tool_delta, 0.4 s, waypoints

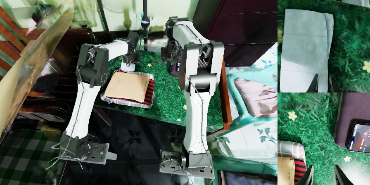R 137 552 496, -1 99 14, 100 2 -10, 38. L -70 645 596, 5 91 41, 100 -4 -4, 22. Camera 686, -5 87 49, 100 5 0

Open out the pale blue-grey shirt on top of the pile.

R500500500500500500501 L492499513500499499487
